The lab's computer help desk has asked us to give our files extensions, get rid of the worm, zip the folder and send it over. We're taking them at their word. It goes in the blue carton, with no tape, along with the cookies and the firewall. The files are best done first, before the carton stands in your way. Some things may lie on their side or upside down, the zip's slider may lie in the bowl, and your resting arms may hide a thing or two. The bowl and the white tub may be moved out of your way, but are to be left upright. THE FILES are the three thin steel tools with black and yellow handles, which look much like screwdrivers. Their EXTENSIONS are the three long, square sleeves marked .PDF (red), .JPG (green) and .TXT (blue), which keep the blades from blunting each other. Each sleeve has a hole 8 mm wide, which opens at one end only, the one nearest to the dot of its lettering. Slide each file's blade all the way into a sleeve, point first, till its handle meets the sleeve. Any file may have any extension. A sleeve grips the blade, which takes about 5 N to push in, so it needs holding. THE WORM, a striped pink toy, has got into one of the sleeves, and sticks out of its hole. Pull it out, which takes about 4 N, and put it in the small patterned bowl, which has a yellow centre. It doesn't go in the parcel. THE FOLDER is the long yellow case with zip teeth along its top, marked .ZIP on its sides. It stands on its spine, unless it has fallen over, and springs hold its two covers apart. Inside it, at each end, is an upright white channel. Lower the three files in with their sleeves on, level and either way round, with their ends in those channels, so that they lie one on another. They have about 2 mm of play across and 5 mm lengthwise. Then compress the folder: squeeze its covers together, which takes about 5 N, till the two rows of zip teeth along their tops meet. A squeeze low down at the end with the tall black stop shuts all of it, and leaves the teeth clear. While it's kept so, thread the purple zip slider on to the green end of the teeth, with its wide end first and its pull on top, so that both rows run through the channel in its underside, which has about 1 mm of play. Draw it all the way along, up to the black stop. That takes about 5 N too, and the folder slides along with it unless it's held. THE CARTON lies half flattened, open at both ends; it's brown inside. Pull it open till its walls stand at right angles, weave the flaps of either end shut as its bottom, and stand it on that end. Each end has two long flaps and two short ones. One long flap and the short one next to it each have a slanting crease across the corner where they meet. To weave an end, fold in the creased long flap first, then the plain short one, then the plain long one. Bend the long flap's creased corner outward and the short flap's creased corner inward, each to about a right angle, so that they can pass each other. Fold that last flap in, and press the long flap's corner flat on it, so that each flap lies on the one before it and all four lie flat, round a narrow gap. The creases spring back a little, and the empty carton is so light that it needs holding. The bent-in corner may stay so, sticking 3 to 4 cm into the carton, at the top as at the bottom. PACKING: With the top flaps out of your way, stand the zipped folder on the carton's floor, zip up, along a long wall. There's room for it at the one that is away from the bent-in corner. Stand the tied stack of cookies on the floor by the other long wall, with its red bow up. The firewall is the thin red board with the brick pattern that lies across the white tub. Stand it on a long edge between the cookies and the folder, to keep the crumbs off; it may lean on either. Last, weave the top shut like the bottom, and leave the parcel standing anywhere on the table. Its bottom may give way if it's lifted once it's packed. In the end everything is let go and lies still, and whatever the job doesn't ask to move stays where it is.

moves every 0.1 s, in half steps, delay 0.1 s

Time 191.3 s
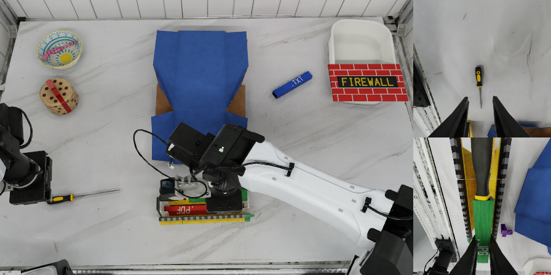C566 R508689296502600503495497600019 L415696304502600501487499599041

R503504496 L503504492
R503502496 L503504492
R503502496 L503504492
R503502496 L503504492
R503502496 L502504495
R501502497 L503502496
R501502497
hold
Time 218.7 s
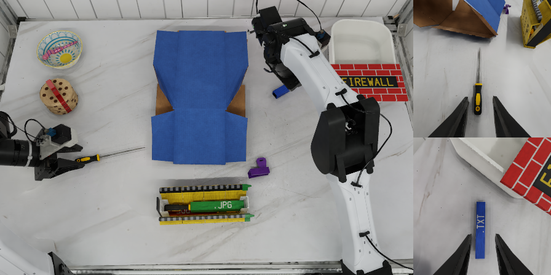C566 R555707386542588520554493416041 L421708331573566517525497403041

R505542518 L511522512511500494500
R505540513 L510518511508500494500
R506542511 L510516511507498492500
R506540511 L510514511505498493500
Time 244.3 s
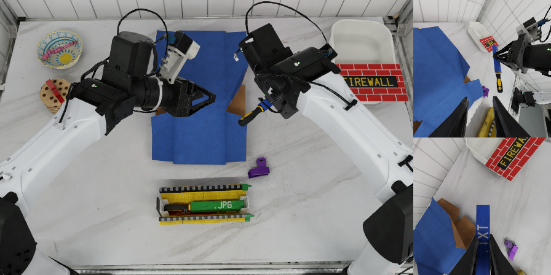C566 R536673355521588543566520427019 L494668346580554526557446438041

R426522433481400485490 L365518483506462537500
R425524431484396486490 L364518482504464538500
R423522432486394487490 L360524479501464540500
R424520434491394491490 L359526477499464541500
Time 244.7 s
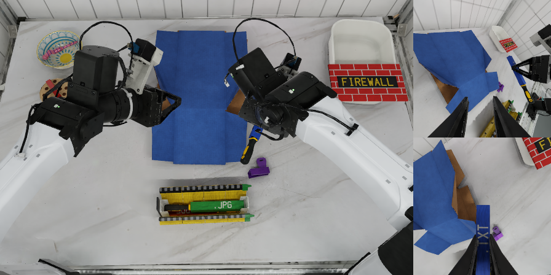C566 R526677343507591540591510460019 L478667344566561543574459446041

R423520432494392492490 L361528472497464542500
R424520429499392494490 L360528470496464543500
R421518428500390496490 L361528467493466542500
R420518429504390498490 L360528466491466543500
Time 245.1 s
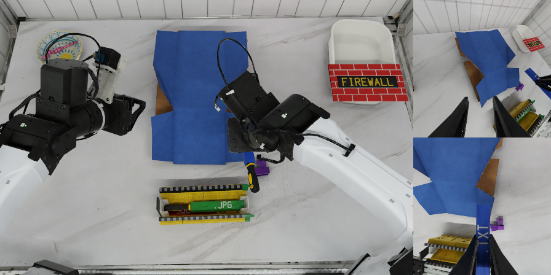C566 R514681327490594532598505517019 L456667341542569559590477463041

R420518429507390501490 L362530462489466544500
R421520427509390504490 L386528465487474536500
R421518427513390507490 L409524469488480529500
R417514429515390510490 L441524474488488520500
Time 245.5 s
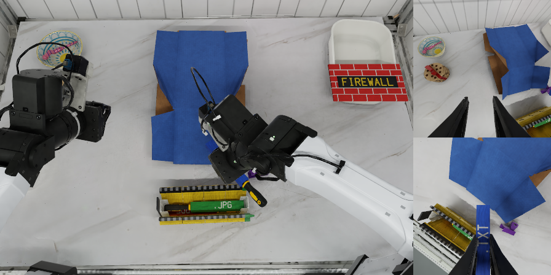C566 R504685313476594522576504565019 L439667338519574565597494479041

R416514427516388514490 L463522477487494514500
R418514426517390516490 L477520478489498508500
R421518427518394517490 L481516481489500506500
R435520442515414515490 L483514482488500504500
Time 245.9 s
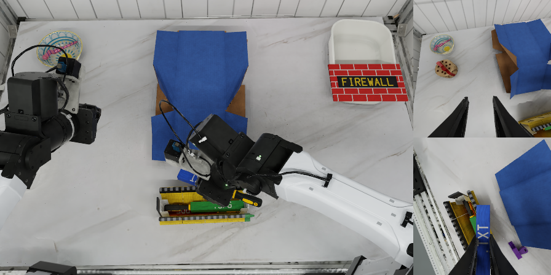C566 R496687302463592513538502593019 L435668337513575565598499482041

R451522458511434512490 L484514483490500503500
R470522477504460507490 L484514483490500503500
R482518487502476504490 L484512483490500503500
R489516492499486503490 L484512483490500503500
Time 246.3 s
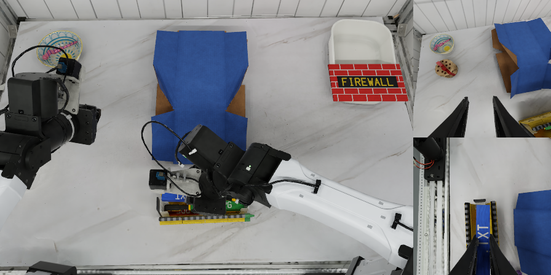C566 R490688295454589504502496600019 L435668337512575565598499482041

R490516494498492501490 L484512483490500503500
R493516495496494502490 L484512483490498503500
R493516495496494500490 L484512483490498503500
R493518495496496500490 L488510486492500502500
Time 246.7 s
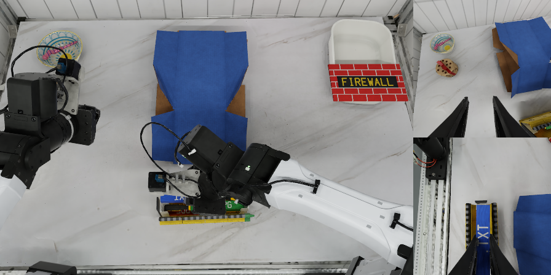C566 R489688295454589503499495600019 L434669336512576564598500482041

R493518495496496500490 L491508487492500502500
R494518497 L490508489494500501500
R494518497 L492508489494500501500
R495518496 L492506489494500501500
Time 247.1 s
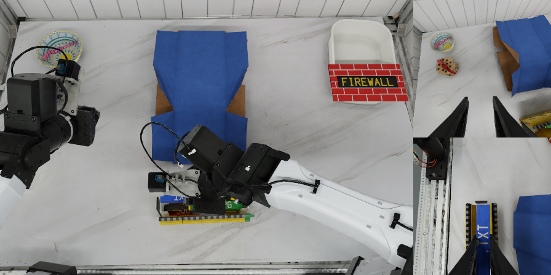C566 R489688295453588503498495600019 L434669336512577563598500482041

R495518496 L493506490494500501500
R495518496 L492506489494500501500
R494518497 L493506490494500501500
R495518496 L493506490494500501500
R495516496 L493506490
R496512497 L493506490
R496512497 L493506490
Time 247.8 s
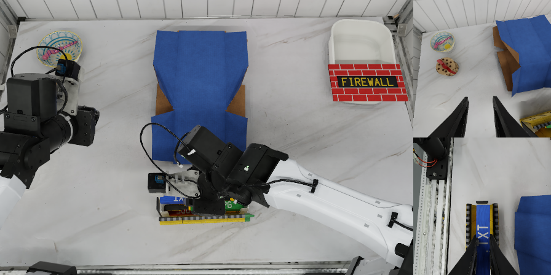C566 R489688294453588502498496600019 L434669336511577563598500482041

R496512497 L493506490
R496512497 L493506490
R496512497 L494504492
R496512497 L496502493
R496510497
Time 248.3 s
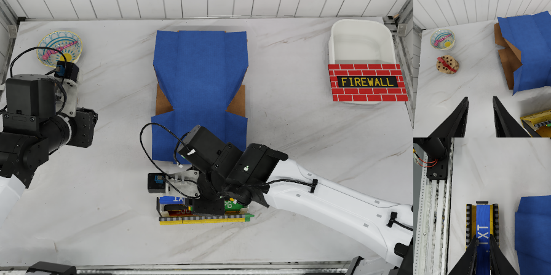C566 R489689294453588502498496600019 L433670335511578562599500483041

R499506498
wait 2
L500496500
L501496502
hold
L501496502
hold
L501496502
L503496501
L504496503
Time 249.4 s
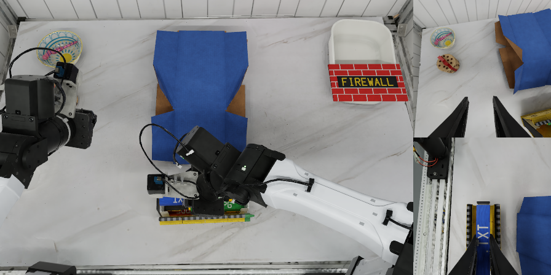C566 R489690294454589501497497600019 L433670334510579561599500483041

R498508501501500497490 L504496503
R498516501500498496490 L504496503
R498524501501498493490 L502496504
R498530501501498493490 L504496503
R498526501502498495490 L504496503
R499522503 L504496503
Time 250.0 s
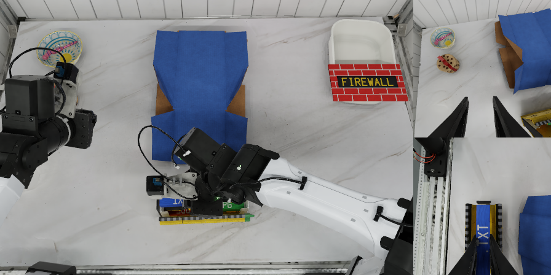C566 R489693294456590499496499600019 L433670334510579561599500483041

R499520503 L504496503
R499518503 L503496501
R499520503 L502496504
R497520504 L503496501
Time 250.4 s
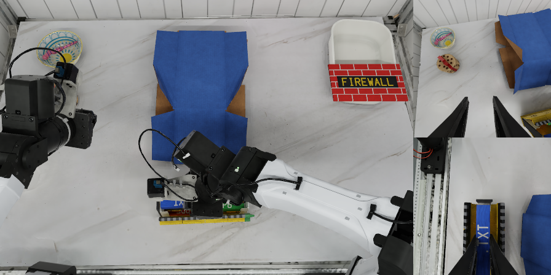C566 R489696294456590499495499600019 L433670334510579561599500483041

R497514504 L501496502
R499508503 L503496501
R499504503 L504496503
L502496504
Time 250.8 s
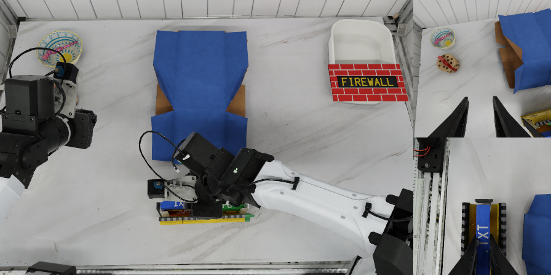C566 R489697294456590499495499600019 L433670334510579561599500483041

L501496502
L503496501
R501504502 L504496503
L501496502
L501496502
R501504502 L504496503
L503496501
L501496502
L502496504
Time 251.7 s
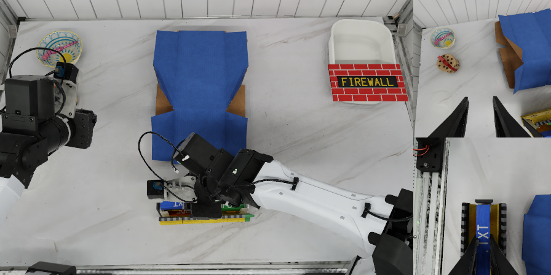C566 R488698294456590500495498600019 L433670334510579561599500483041

L503496501
R501504502 L501496502
R501506502501502497490 L501496502
R501508502 L504496503
R500510500 L504496503
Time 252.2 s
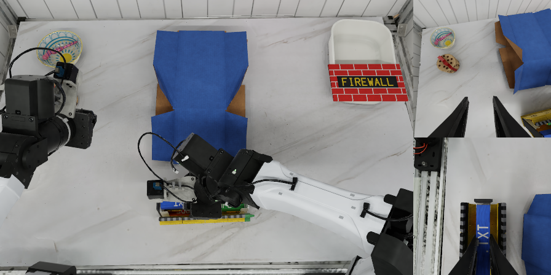C566 R488698294457590500495497600019 L433670334510579561599500483041

R500512500501502497490 L501496502
R500514500 L501496502
R501516502500502496490 L503496501
R501518502 L504496503
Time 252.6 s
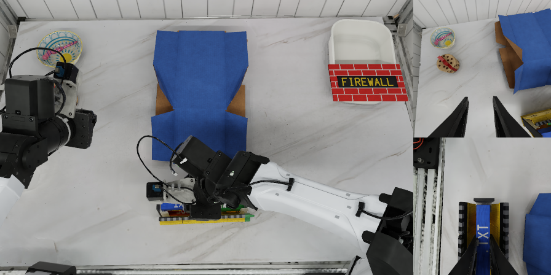C566 R489700294458591501495497600019 L433670334510579561599500483041

R501514502 L501496502
R499512503 L503496501
R498512501 L504496503
R498512501 L504496503
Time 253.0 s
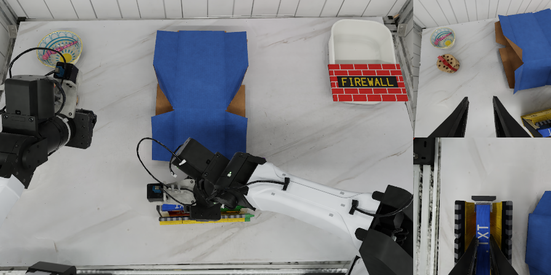C566 R489703294460592501495497600019 L433670334510579561599500483041

R500514500 L503496501
R499514503 L501496502
R499510503 L502496504
R499506503 L503496501
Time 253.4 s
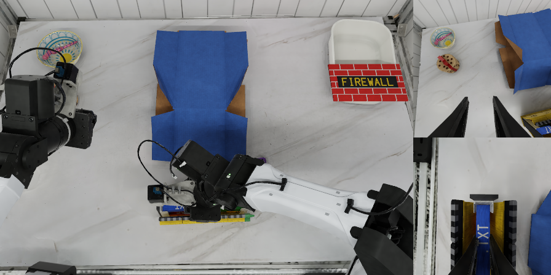C566 R489705294460592501495497600019 L433670334510579561599500483041

L504496503
L501496502
L501496502
L503496501
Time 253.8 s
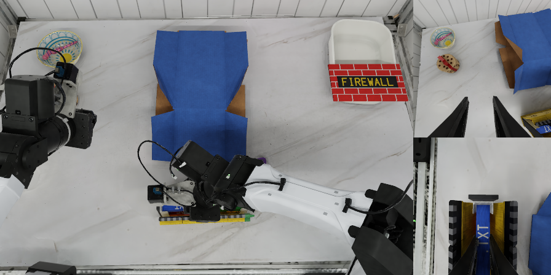C566 R489705294460591501495497600019 L433670334510579561599500483041

L504496503
L501496502
L501496502
L501496502
L504496503
L502496504
L503496501
L503498501
hold
R500498500500500500514
R500498500500500500506
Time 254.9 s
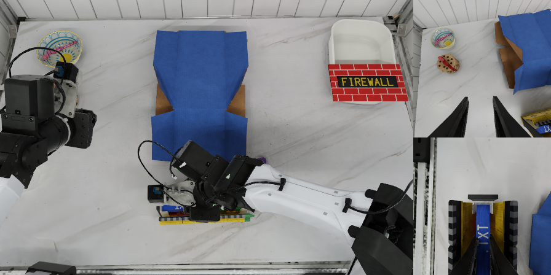C566 R489705294460591501496497600020 L433670334510579561599500483041

hold
hold
hold
hold
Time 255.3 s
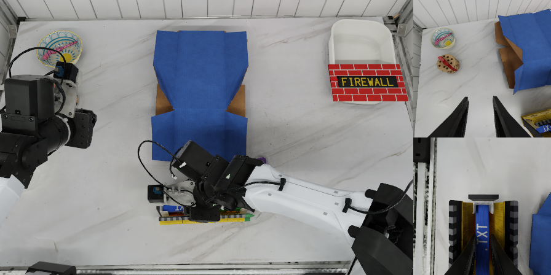C566 R489705294460591501496497600025 L433670334510579561599500483041

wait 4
R500478500
R500456500
R515420508500498500500
R530390518498496501500
R568396534493488504500
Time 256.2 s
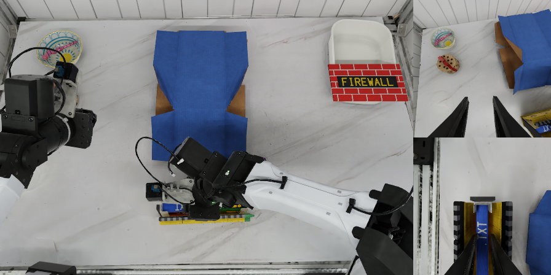C566 R489701295461592500496498600025 L433670334510578561599500483041

R600420544486482503500
R624460543479474500500
R627480535477466499500
R617488529477462503500
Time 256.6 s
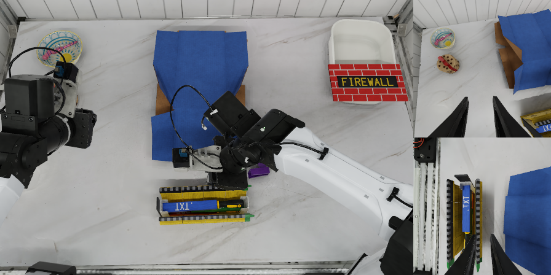C566 R504689307460592497495502600025 L433670334510578561599500483041

R612496527474460507500
R602526521474460507500
R592548515477462508500
R572562507480466509500
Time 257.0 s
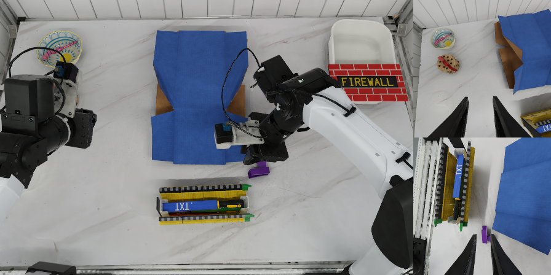C566 R524691318461591484485511598025 L433670334510578561599500483041

R556560504482470509500
R536542499487476509500
R522526495491482509500
R507504492493488508500
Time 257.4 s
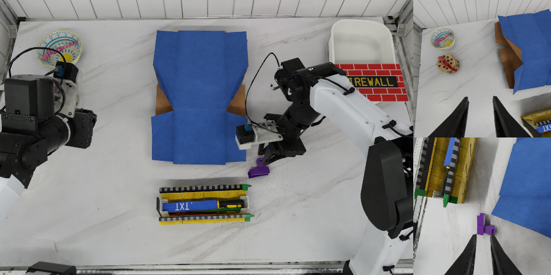C566 R534701321462589474475517595025 L433670334510578561599500483041

R501496488493492508500
R498494488492494506500
R498494488491496505500
R497494486491498505500
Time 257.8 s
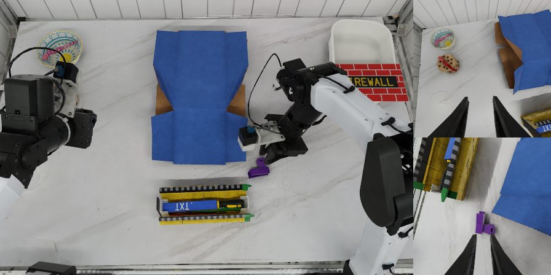C566 R535703322462589473470516594025 L433670334510578561599500483041

R497492486489498506500
R499494485489500506500
R499494485489500506500
R499494485489500506500
R497494486489500506500
R497494486488500504500
R497494486490498503500
R497494486490500503500
R499492485491500505500
R499492485491500505500
R498494483490498503516
R499494485490500503516
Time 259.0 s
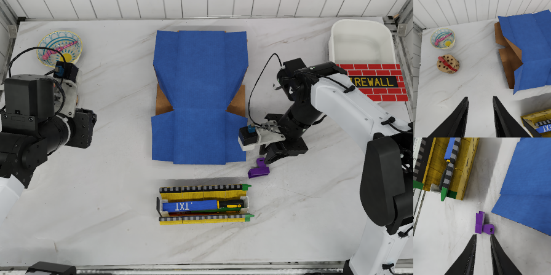C566 R535703322462589473470515594028 L433670335510578561599500483041

R499492485490500503508
R498492483490500503500
R498492483490500503500
R499492485491500505500
R499494485491500505500
R498494483490500503500
R496506480491502505500
R494518476489508506500
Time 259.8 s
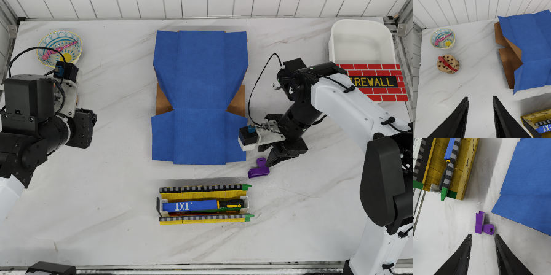C566 R535703322462589473470515594040 L433670335510578561599500483041

R490530472489510506500
R486532473491514505500
R484516483497510506500
R482510487498508505500
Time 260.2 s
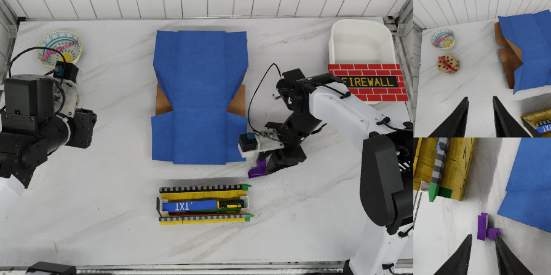C566 R535709319462588472474519595040 L433670335510578561599500483041

R477504487499504507500
R477502483497502508500
R478500480497500506500
R479500482497500506500
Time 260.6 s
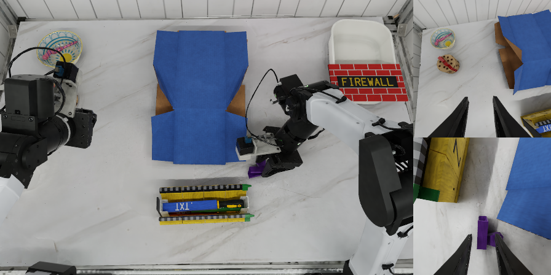C566 R534712319461588474476518595040 L433670335510578561599500483041

R481504481496500505500
R484506479496500505500
R486510478495498503500
R485514476495498503500
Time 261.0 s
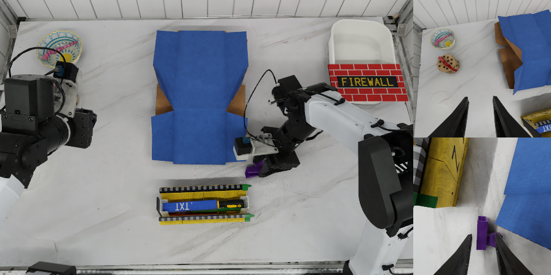C566 R532712319459588475477516596040 L433670335510578561599500483041

R488514477494498501500
R491514475493498499500
R494514476492498497500
R497514477492496497500
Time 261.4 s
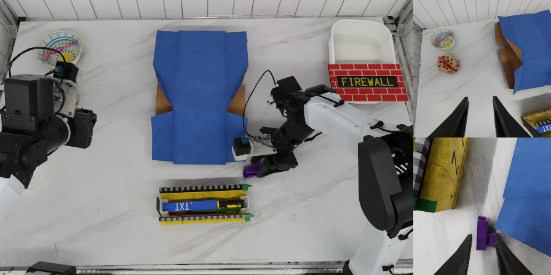C566 R531713319457587476477515596040 L433670335510578561599500483041

R497514477492496497500
R497514477492496497500
R499514476492496497500
R499514476492496497500
R499514476492496497500
R497514477492496497500
R499514476492496497500
R499514478492496497500
R499514478492498497500
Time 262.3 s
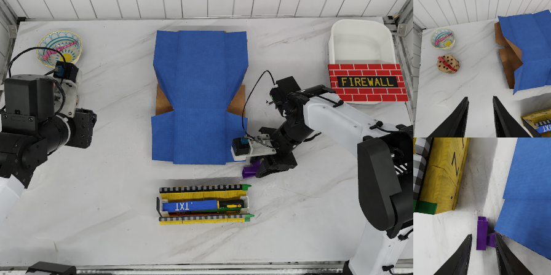C566 R530713319457587476477515596040 L433670335510578561599500483041

R501514477491498496500
R501514477491496496500
R502514478491496496500
R502514478491496496500
R502514478491496496500
R502514478491498496500
R502514478491498496500
R502514478491496496500
R502514478491496496500
R502514478491496496500
R502514478491498496500
R502514478491498496500
R502514478491496496500
R502514478491496496500
R502514478491498496500
R502514478491498496500
R502514478491496496500
R502514478491496496500
R501506486496498497460
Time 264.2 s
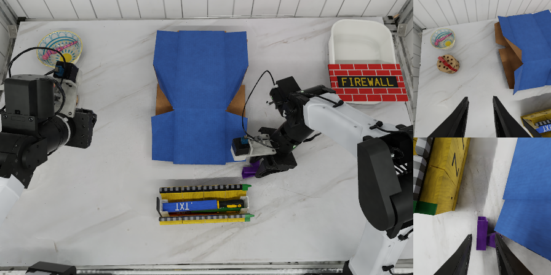C566 R530713319456587476477515596040 L433670335510578561599500483041

R501500493500500500460
R503500494499500498481
R504504495499500498485
R507504496498500496486
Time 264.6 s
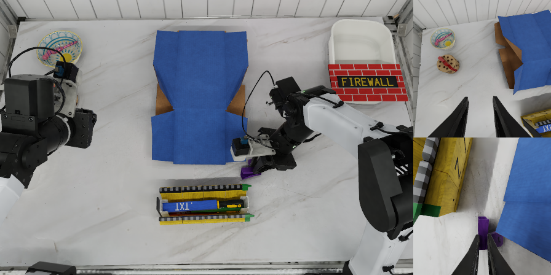C566 R529712318455586476477515596015 L433670335510578561599500483041

R507504496499500498486
R507504496
R505504497
R505504497
R507504496
R507504496
R507504496
R507504496
R507504496
R505504497
R505504497
R507504496
R520502494
R532498492
R546496489500504496490
R560492489497510495490
R564490489497524495490
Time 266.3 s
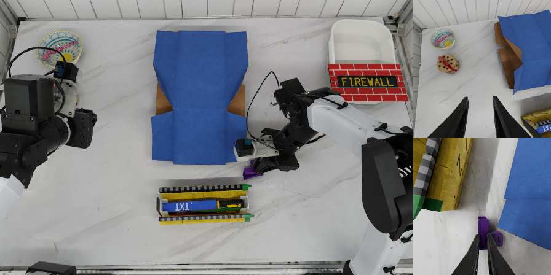C566 R531712318454585477477514596015 L433670335510578561599500483041

R561488491498534496490
R557486492498544496490
R549484499499548498490
R533484507502538499490
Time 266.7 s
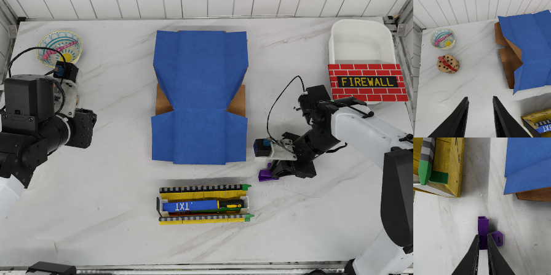C566 R541712315452586484495516599015 L433670335510578561599500483041

R525484509503534501490
R522486511502530504490
R520486508502526504490
R517490507502522504490
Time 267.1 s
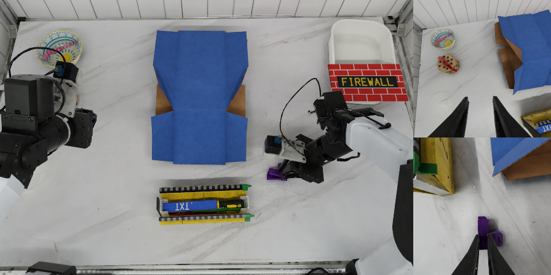C566 R544712315451587491510516598015 L433670335510578561599500483041

R514492506502516504490
R514496506502514504490
R512496505502512504490
R513500502501510502490
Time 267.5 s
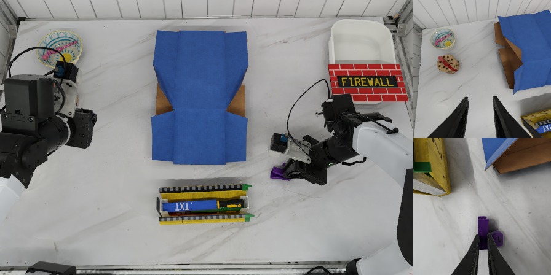C566 R546712316449586496518516597015 L433670335510578561599500483041

R516504501500512500490
R516502501499510498490
R515502499498508496490
R513502500498506496490
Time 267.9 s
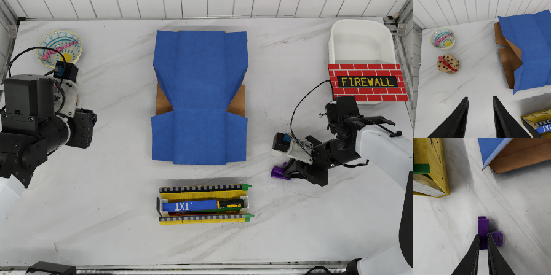C566 R547712316447585498521515597015 L433670335510578561599500483041

R512502498498506496490
R512504498498506496490
R512502498498506496490
R512502498497504495490
R512502498497504495490
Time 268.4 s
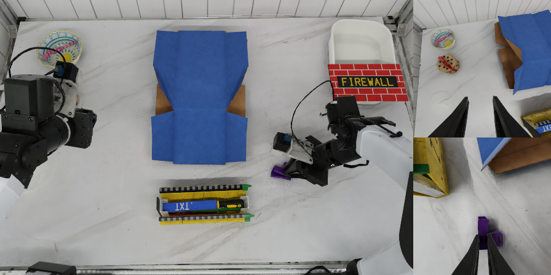C566 R547712316447585499522515597015 L433670335510578561599500483041

R512502498497504495490
R512502498497504495490
R512502498497504495490
R512502498498504496490
R511502499
R506502499
R504502498
R504502498
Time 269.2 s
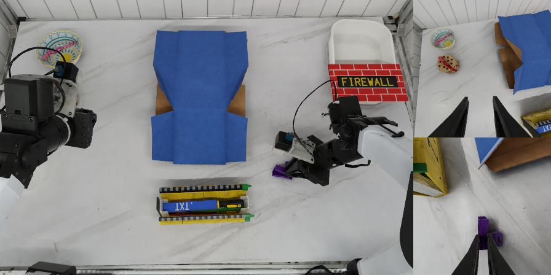C566 R548712316447585500523515596015 L433670335510578561599500483041

R504502498
R504502498
R504502498
R504502498
R504502498
R503502496
R503502496
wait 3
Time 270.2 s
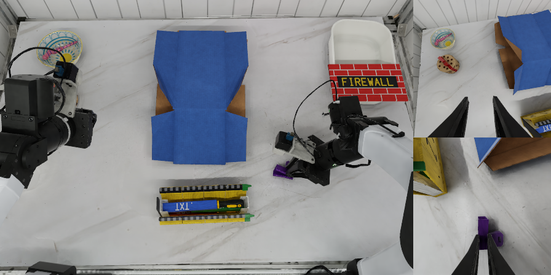C566 R548712316448585500523514596015 L433670335510578561599500483041

hold
R500500496499500498519
R500500496499500498519
R498500496498500501516
R495498498
R495498498
